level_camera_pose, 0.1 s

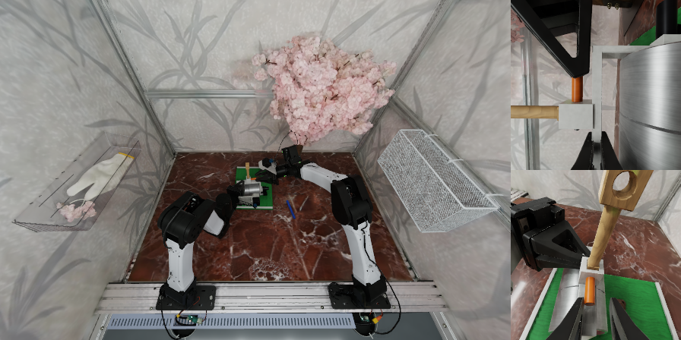R 9 663 508, -93 36 -2, -8 -14 99, 24. L -65 683 488, 35 7 93, 2 100 -8, 8. Camera 797, 0 77 64, 100 0 0
R502666377407536498492486599024 L484671372535507593502600492008

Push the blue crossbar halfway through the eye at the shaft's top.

R512662373409540504500490600024 L484671372535507593501600492000
